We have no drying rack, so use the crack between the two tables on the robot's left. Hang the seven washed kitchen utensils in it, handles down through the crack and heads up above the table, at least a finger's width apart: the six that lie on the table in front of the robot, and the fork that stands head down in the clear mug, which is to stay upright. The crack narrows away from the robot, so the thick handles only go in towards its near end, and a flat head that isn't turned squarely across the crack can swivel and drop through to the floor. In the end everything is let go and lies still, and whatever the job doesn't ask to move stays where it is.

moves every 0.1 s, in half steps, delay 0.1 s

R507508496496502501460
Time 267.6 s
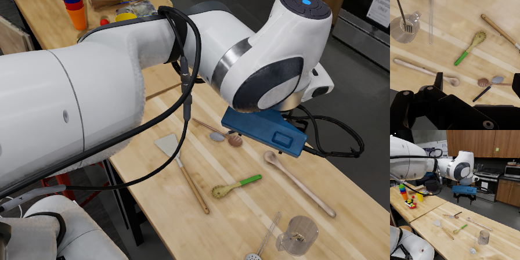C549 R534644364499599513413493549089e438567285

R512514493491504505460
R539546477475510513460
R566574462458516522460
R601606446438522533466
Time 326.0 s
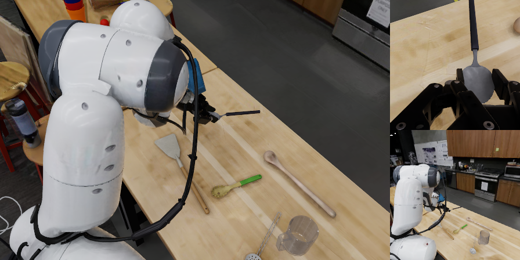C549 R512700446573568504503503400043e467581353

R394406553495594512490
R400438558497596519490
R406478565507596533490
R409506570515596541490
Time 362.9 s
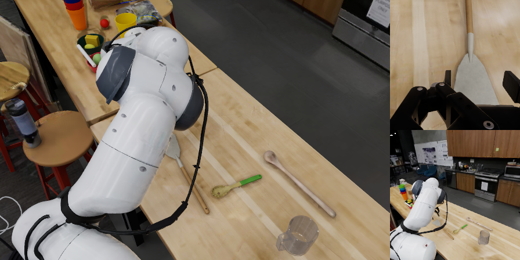C549 R478717433532569435410500456070e478614375

R512548466
R516564458
R519572456
R519566464506500498500
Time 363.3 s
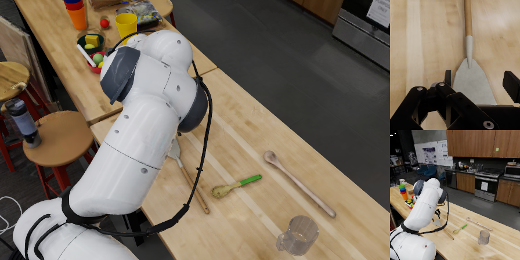C549 R480723428530568433410497456070e481614374

R517556473507498496500
R513540486507498496500
R511528495509498495500
R509520502509498494500
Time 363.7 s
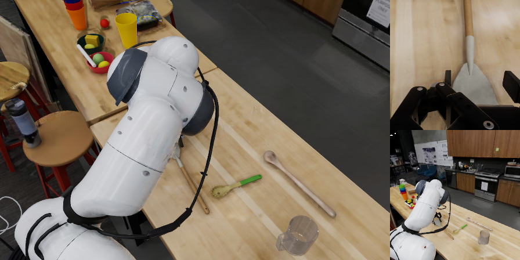C549 R481728423529568433410496457070e483615373

R510514506509498494500
R510512506507498494500
R510510508507496494500
R510510508507496494500
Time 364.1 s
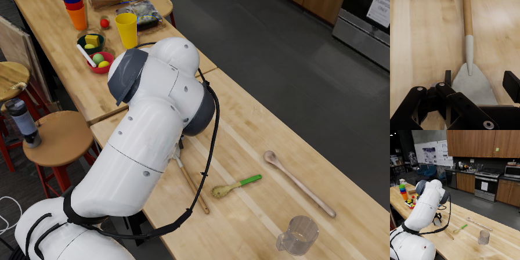C549 R481729423529568433410496457070e483615373

R508508506507498494500
R505504503505498495500
R504500501
R502496501
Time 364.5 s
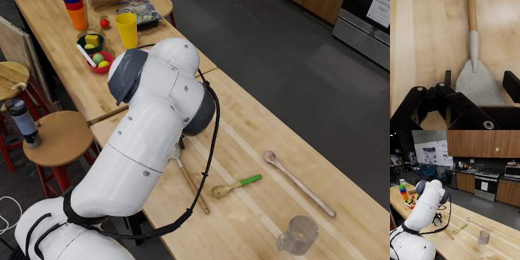C549 R482731424531570435410499456070e483614373

R501496502
hold
hold
hold
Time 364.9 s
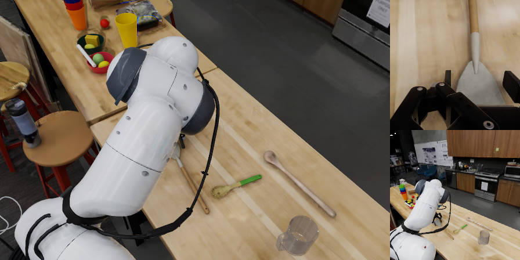C549 R482730424532570436410500456070e483614373

hold
hold
hold
hold
R500500500499502502460
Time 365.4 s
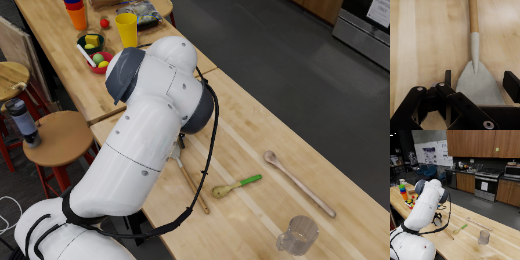C549 R482730424532569436410501456070e483614373

R498500501499502502460
R498500501499502502460
R498500501499500502460
R498500501499500502460
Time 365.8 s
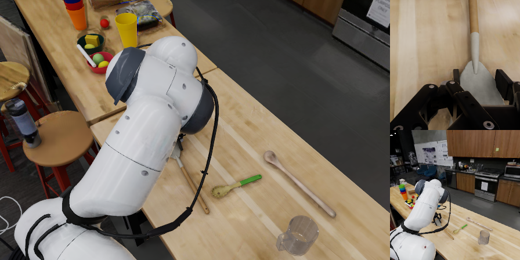C549 R482730424532569436410501456052e483614373

R498500501499500502460
R498500501499500502460
hold
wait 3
R498494499
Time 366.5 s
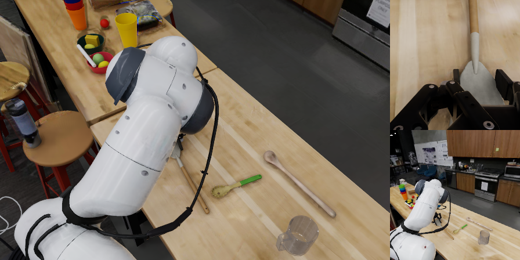C549 R482730424532569436410500456052e483614373

R498488499
R498460501501502502490
R498432501
R491386505512506505490
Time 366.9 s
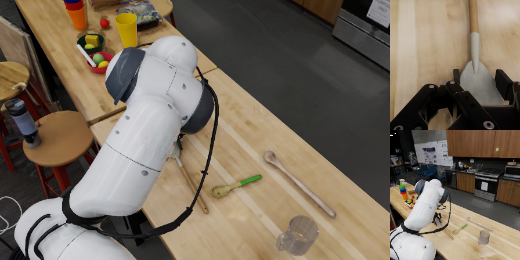C549 R481729425530570435410499457052e483611372

R485348506521510509490
R475314509537516513490
R471298508545522515490
R465296507555526512490
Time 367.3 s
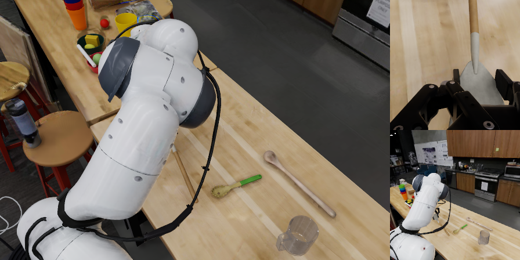C549 R476706431518581444406496465052e482598363

R462300506556530510490
R453314509557536503490
R445324513558542501490
R428354525556556493490
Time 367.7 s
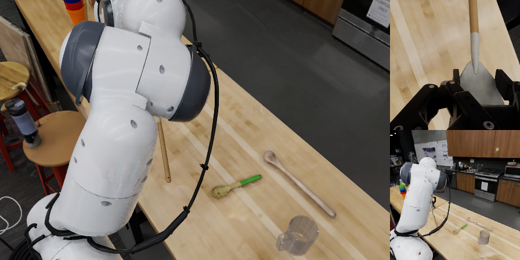C549 R467676438500595469402494481052e474579345

R414380535555568487490
R399428548547582483490
R387466557540590481490
R386502562538592479490
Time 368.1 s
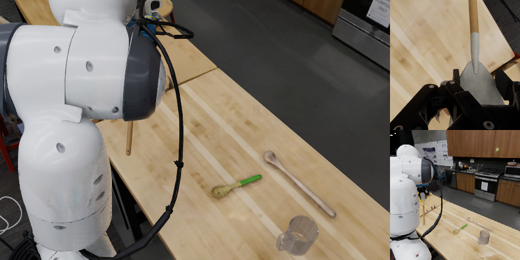C549 R450658449497600497401497515052e461569334

R386524568538590479490
R398536567542584472490
R410542566546576469490
R440538547535554476490
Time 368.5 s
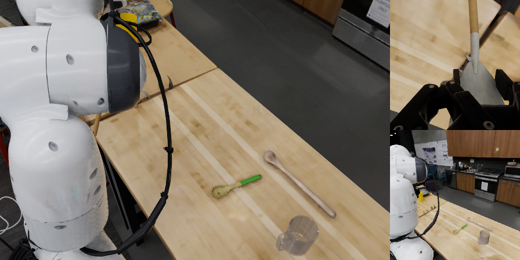C549 R433659459511598516416501554052e456569335

R446528546540548471490
R451516550547550460490
R448506553553548451490
R439500551551546445490
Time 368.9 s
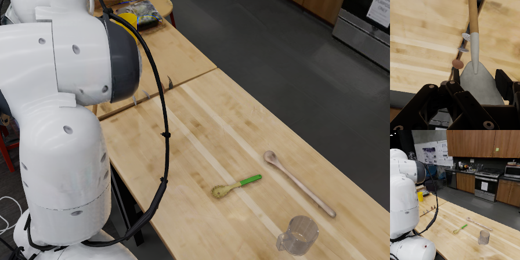C549 R424661465534589531430501572052e453572341

R453510542540536456490
R471522537530528467490
R493528529518518483490
R508526523511512489490
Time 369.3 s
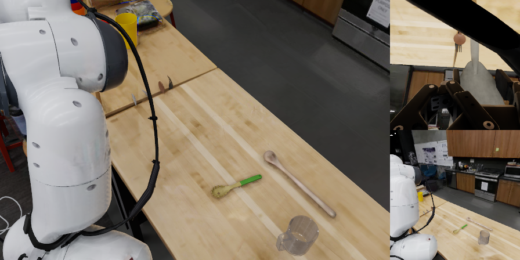C549 R416663469555574539441501581052e448577350

R511516518507508494490
R509506512507506494490
R504500507505504495490
R503498503505502495490
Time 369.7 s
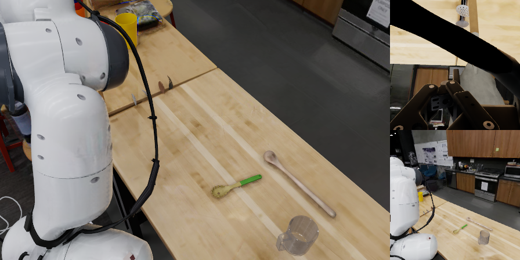C549 R418665471556574538443501582052e447579353

R503498503505502495490
R503500503505502495490
R502502501505502497490
hold
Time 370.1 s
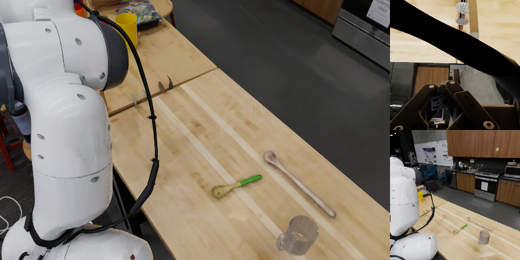C549 R418664471558572539444500583052e447579353

hold
hold
hold
hold
